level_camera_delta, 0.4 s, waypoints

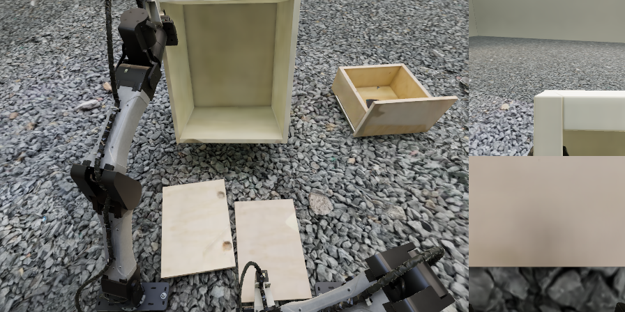R 55 805 34, -6 98 21, 100 5 4, 92. L -204 345 700, 0 -8 100, 100 -1 0, 13. Camera 828, -2 82 57, 100 2 0

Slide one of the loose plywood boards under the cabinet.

R511502510505499495501 L500500500500500500487
